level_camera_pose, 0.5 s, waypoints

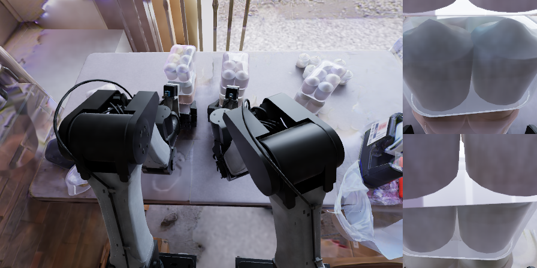R 78 535 395, 21 25 95, 98 -3 -20, 88. L -88 541 412, 17 27 95, 98 -1 -18, 87. Camera 560, -3 88 48, 100 4 0
R520634349521525595598497480088 L478635353517527595598499482087

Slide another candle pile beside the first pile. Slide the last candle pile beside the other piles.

R524630333530524592595499469088 L469628328501526597600500499094
